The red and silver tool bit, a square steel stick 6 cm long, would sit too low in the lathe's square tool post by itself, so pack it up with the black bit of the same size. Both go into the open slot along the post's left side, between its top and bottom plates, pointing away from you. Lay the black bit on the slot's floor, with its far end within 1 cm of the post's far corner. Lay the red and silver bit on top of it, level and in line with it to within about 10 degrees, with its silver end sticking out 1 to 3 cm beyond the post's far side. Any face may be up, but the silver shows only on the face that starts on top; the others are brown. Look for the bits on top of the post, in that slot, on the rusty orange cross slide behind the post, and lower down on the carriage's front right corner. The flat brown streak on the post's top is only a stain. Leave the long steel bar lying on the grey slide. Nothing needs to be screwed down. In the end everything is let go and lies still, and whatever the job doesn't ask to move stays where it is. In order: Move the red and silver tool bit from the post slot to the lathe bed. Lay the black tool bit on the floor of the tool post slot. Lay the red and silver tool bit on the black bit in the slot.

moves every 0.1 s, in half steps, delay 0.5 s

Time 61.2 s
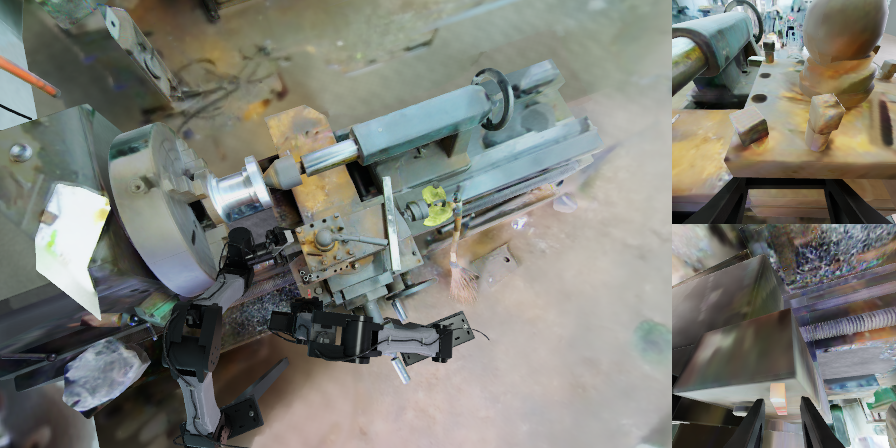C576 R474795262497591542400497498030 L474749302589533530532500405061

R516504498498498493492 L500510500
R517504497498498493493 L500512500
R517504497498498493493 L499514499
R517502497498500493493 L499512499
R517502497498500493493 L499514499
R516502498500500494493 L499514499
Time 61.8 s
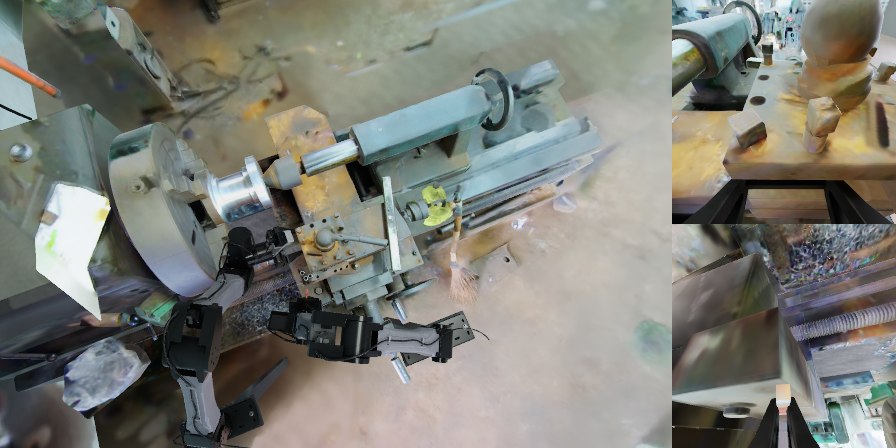C576 R472795262494590542400494498008 L475748302590532530531500405061

R516502498500500494493 L499512499
R516502498500500494493 L500510500
R516502498500500494493 L500506500
R516502498500500494493
R516502498
R513502498
R511502500
R510502498
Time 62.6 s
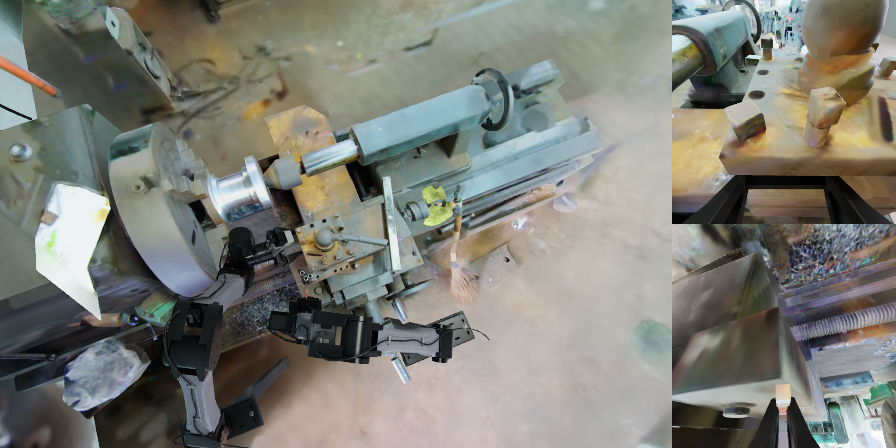C576 R472795262494590542400494498008 L474750302590532529531499405061

R510502498
R510502498
R510502498
R510502498
R510502498
R510502498
R510502498
R510502498
R510498498
R510492498
R510478498
R510462498
R504438499
R487416499
R470394488495502514493
R473378476495504517493
R463392478496506521493
R450398465493510530493
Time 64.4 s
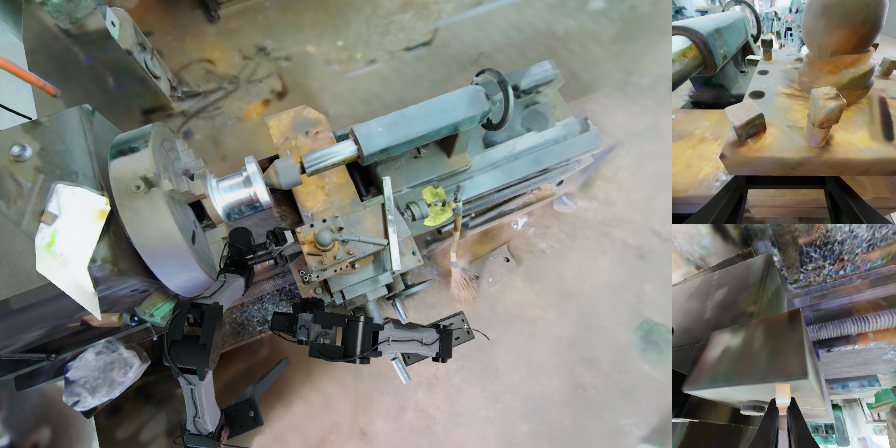C576 R476795261499591542400500497008 L474750302590532529531499405061

R451402453488512533493
R459398441484516534493
R461390440479520539493 L500500500499500499529
R465388441478526540493 L500500500499500499529
R468396447477526539493 L500500500500500500520
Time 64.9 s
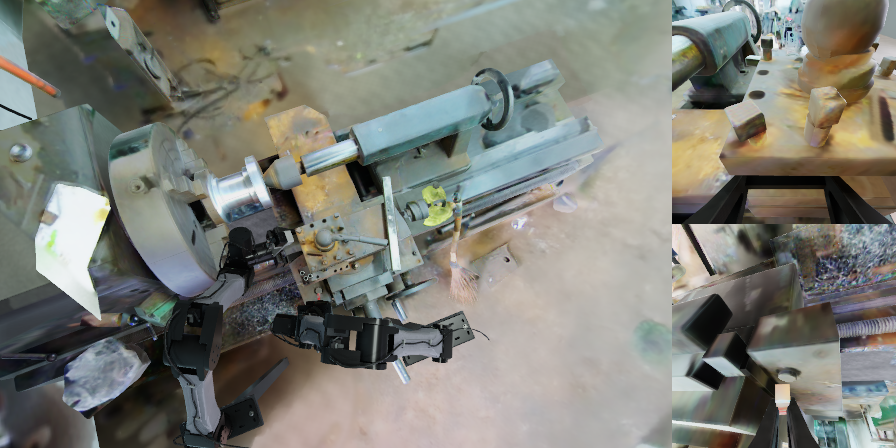C576 R482784258505593538400507496008 L474750302590532529531499405061

R475398451472532537493
R479396452468538536493
R473412465475532534493
R471412472474536533493
R476414476472540532493
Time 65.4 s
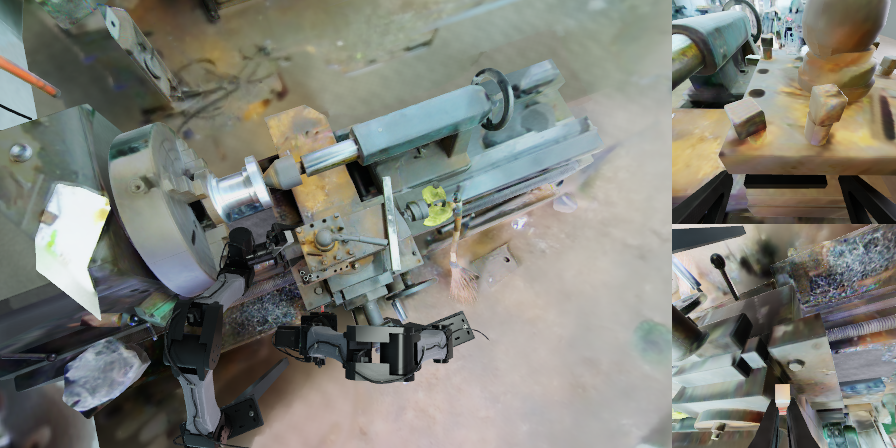C576 R487770247502596526400501505008 L474750302590532529531499405088

R479408482467546532493 L497498500
R477402489465550533493 L496498499
R472406495465552533493 L493496499
R473410496467552532493 L490494496
R470414499468552530493 L486492495
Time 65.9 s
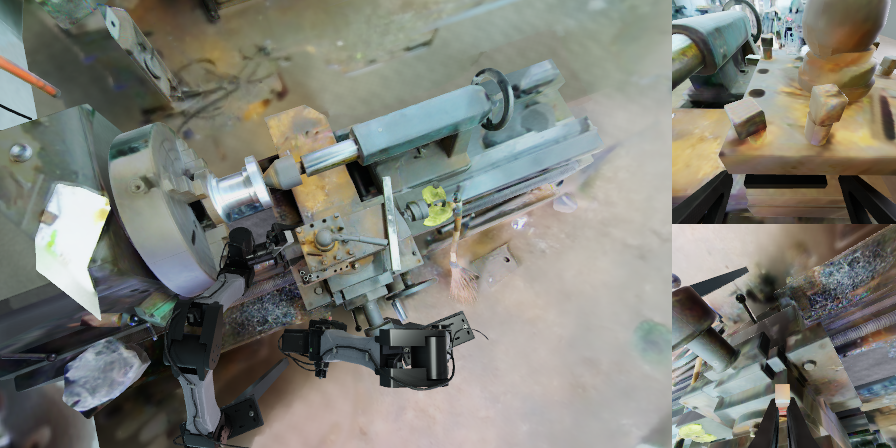C576 R493761240501599511402499522008 L474750302590532529531499405088

R467414502468552530493 L483488492
R462414508468552530493 L483482486499502501500
R459412511468552533493 L484476482497502503500
R455410515469552534493 L484464473494502509500
R449406518471550536493 L482452466493502513500
